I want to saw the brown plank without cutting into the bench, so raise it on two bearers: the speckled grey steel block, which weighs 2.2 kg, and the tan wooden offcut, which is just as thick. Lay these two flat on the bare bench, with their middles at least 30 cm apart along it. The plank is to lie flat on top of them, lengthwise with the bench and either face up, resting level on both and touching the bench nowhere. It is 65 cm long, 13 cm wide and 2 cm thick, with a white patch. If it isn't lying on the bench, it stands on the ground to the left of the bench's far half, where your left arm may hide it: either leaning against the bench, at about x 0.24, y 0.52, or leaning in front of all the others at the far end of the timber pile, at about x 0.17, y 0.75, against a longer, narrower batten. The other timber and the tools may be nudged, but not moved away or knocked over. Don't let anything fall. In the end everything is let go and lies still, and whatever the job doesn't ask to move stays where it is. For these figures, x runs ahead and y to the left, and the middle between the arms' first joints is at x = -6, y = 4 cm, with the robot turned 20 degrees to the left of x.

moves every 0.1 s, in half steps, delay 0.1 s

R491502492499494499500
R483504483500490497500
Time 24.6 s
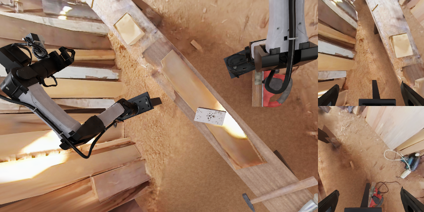C612 R510648347483588544593500536092 L346649280482588543593501538092

R457510458497474494500
R435512435500458492500
R409514404501438487500
R393518383501426484500
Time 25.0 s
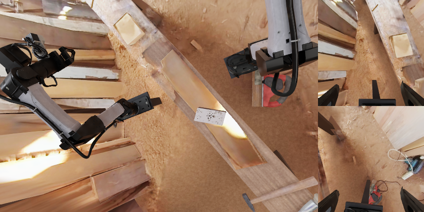C612 R501651340478590538586500551092 L346649280482588543593501538092

R392524368498418482500
R398528365500416480500
R416532358501414482500 L513502510499506499500
R431534350503414483500 L527506521496512499500
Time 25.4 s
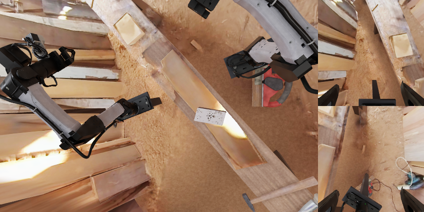C612 R481656316470593522550496586092 L346649280482588543593501538092

R453534340503414486500 L567514549492530497500
R467534335503412489500 L599520570490546496500
R486534335504412490500 L636524579489558497500
R496534336504412490500 L655522577489562497500
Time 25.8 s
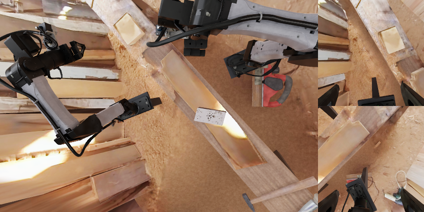C612 R473662288472596504496494600092 L359653288492591540598500518092

R515534340506412491500 L670520561490562499500
R527534341507412493500 L674520549489560500500
R547540344508412491500 L678522525489560503500
R560540346510412493500 L680522509489558503500
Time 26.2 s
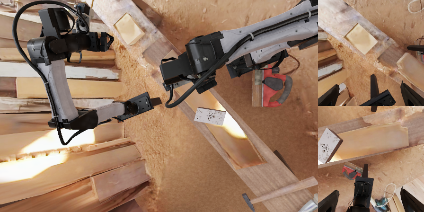C612 R476668259479598492444495583092 L389659298508595531597499477092

R573542350510414493495 L678524485490556504500
R577544351510418493495 L677524472492556506500
R584550353511422494489 L672526451492556506500
R590552352513426496491 L668528438493554507500
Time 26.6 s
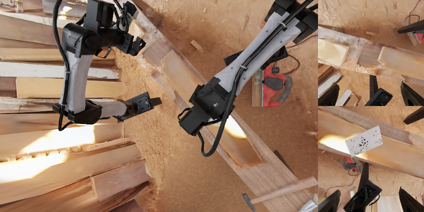C612 R489675233490599489410496544085 L420665294514597518582498443092

R595552355513430496483 L659528419493554507500
R597548351510432499487 L652528406494552509500
R594542348506438500485 L641528389496552510500
R595540350503442500491 L632530378496552510500
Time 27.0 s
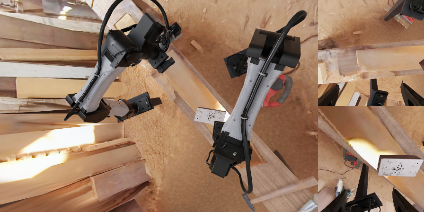C612 R506687210498600498400498504064 L448672278513599507557498418092

R591540354503450500492 L617532365499552510500
R590540355500454500500 L607532358499550510500
R586540365500460500500 L591532348499550510500
R583538374500464500500 L581534341501550510500
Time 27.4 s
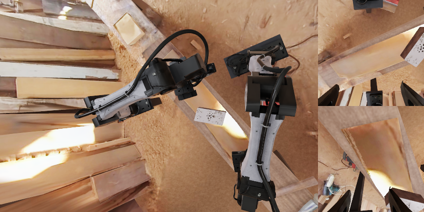C612 R521696186499600502403500476055 L467679253507600500527498404092

R570532392500470500500 L563538343501546510500
R562526406497476500500 L550542347503544508500
R542516435497482500500 L533554387503532506500
R528508452494488500500 L525564421503520503500
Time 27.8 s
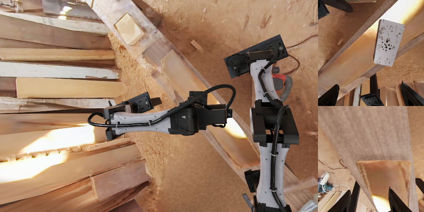C612 R532703170499600505407501462055 L476687226499600499497499400092

R515500470494492500500 L511560463501508501500
R510496482496494501500 L500556489
R508496489497494500500 L497534500
R508498489 L497518500
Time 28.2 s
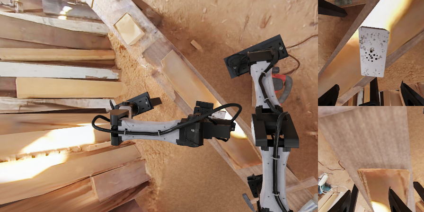C612 R534704166499600504408501460055 L478695219500600499490499401092

R507500490 L500510500
R507500490 L501510499
R507500490 L503508500
R507500490 L503508500
R507500490 L503508500
R507500490 L501508499
R506500491 L501508499
R507500490 L500508500
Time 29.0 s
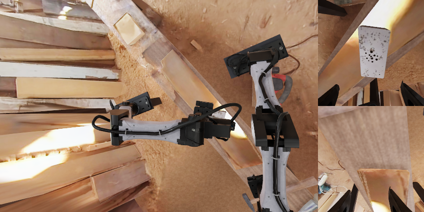C612 R534704166499600504409501459055 L478696219499600499490499400092

R506500491 L501508499
R506500491 L501508499
R506500491 L501508499
R501512487 L508526494501500501500
R497524483 L517544491501502501500
R491542480 L514568489
R486556477 L508584489500504506500
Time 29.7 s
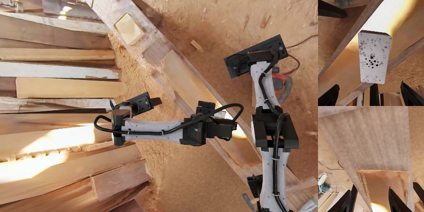C612 R534705165499600503409500458055 L481700218501600500490500400092

R487552487 L501566490500504506500
R484562496 L497564494500504506500
R479568493 L500566494
R479568496 L497562494
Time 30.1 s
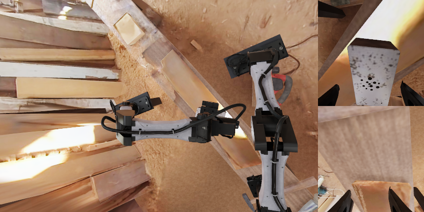C612 R534713161499600501410500456055 L483712218501600500489500401092

R483564503507502501500 L491556494
R489544506 L494532494500502503460
R490526504 L497514494500502500460
R490516501 L497506494500504500460
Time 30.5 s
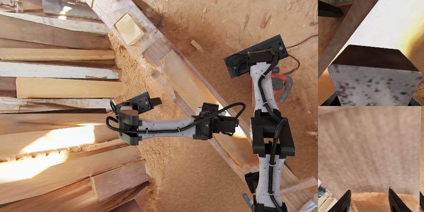C612 R533719161499600503410500457055 L482719217499600499489499401066

R490514501 L499504501503502500460
R490514501 L499504501503502500460
R490514501 L499504501503502500460
R490522501 L510478501503502492490
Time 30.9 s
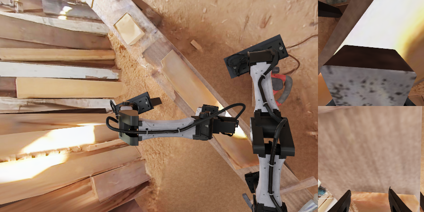C612 R533719162499600503410500457055 L482719217499600499489499401062

R492528500 L524450501503502483490
R492524503 L524446501503502483490
R492522506 L528418503503502477490
R489520509 L533388507503502472490
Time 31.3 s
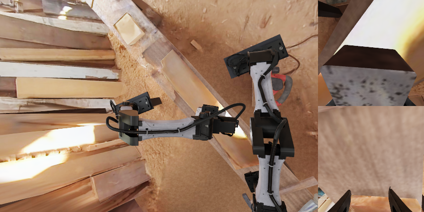C612 R533721161499600503410500457055 L482719217499600499489499401062

R489516509 L535380507503502469490
R483508514 L521362521503500469490
R484502507 L521362521503500469490
R479496516 L510342530503500466490
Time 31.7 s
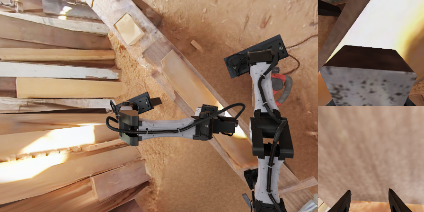C612 R532725163499600504410501457055 L480719217496600499489499401062

R480496514 L520344528503500460490
R480496514 L528346525503498458490
R484496510 L537348520503500455490
R486496509 L538352513501500456490
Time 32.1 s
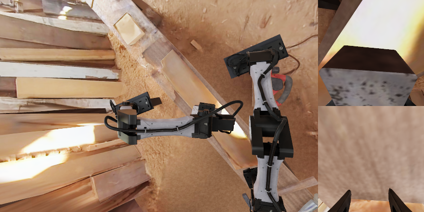C612 R532725163499600503410501456054 L477717219493600501490500401062

R486496509 L537354508500500458490
R486496509 L538356507498500456490
R486496509 L538356507498500456490
R486496509 L538356507498500456490
R487496507 L538356507498500456490
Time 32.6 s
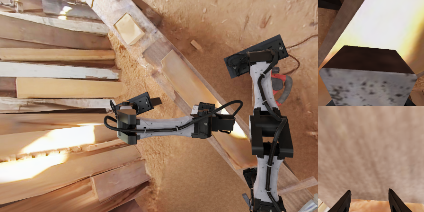C612 R532725163500600503410501456054 L477717220493600501490500401062

R489496506 L538356507498500456490
R489496503 L538358507500500458490
R490496504 L538368507500500460490
R480498517 L516384524501496465490
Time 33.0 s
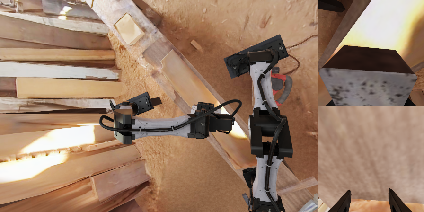C612 R532725163501600503410502457054 L477712220496600501490500401062

R472498528504500504500 L492400542501492470490
R466500537507500507500 L471408555501490476490
R462500541509500508500 L452424565503486480490
R461502545510498510500 L445440564503484483490
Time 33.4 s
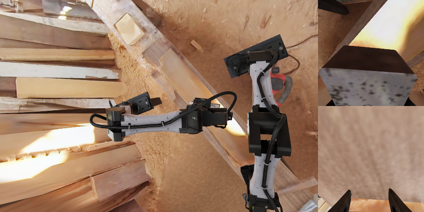C612 R529724167501600504409503458054 L475706226501600500495500400062

R458502548510498510500 L442452561504484484490
R463502537509498511500 L462454541504490484490
R465502536507498510500 L466456543506490483490
R463502537506498508500 L466458548504488482490
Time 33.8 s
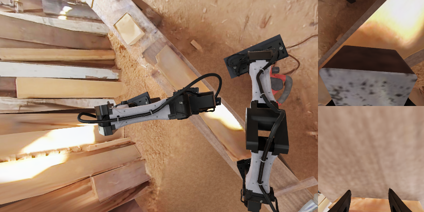C612 R525724173500600507409503458054 L464705236498600501505501400062

R458502543506498508500 L452462557503486483490
R463502534506500508500 L459462547504488484490
R465502533504500507500 L461464548506488486490
R465502533501500507500 L462466550507488484490
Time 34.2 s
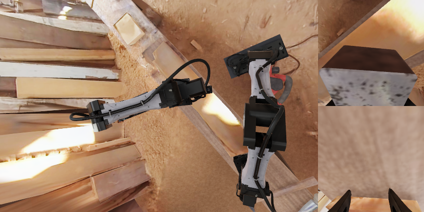C612 R522724178500600508409503458054 L456705245497600500514501401062

R462502538501500507500 L454470555504486484490
R466500534504500507500 L462470544506488486490
R468500533504500507500 L461472545507488487490
R466500534503500506500 L459472550507488487490
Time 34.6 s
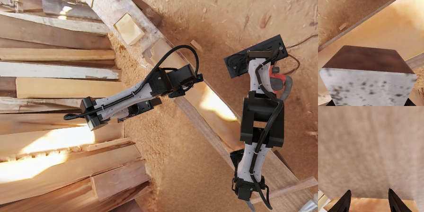C612 R518724182499600507410503457054 L448705253497600500524500403062

R462500538 L451474555506486489490
R466500534503500506500 L463474545507490487490
R466498531 L459474547508490489490
R468498533 L458476548508490489490
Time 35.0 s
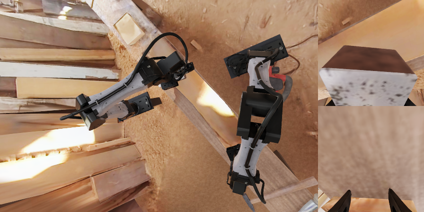C612 R514724186500600507410503457054 L439706261497600499533500406062

R463498537500500506500 L451476555507488490490
R469498531 L463476545508492491490
R469498531 L462476547510490490490
R466498531 L456478550508490491490
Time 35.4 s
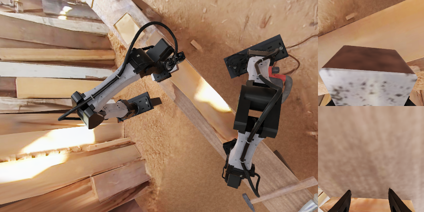C612 R511724191500600506410502457054 L431706270497600499541500409062

R463498537 L449478557508486491490
R469496528 L461478545510490493490
R470496527501502504500 L461478548510490493490
R470498527 L459478553510490493490
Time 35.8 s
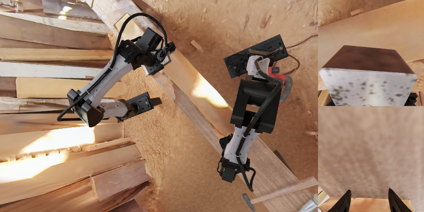C612 R507724195500600506410502457054 L422706277497600498550500413062

R469496531 L454478564510486493490
R473496524 L468478555510492493490
R477496520500500506500 L469476562511490494490
R477496520 L468476572511490494490
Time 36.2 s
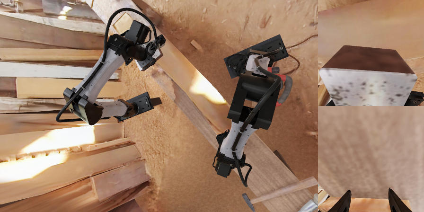C612 R504724199500600505410503457054 L413706283497600497557499418062

R475496523 L462476584511486494490
R477498520 L472476571511490494490
R480498514 L469476571513490496490
R483498511 L464474574513488496490
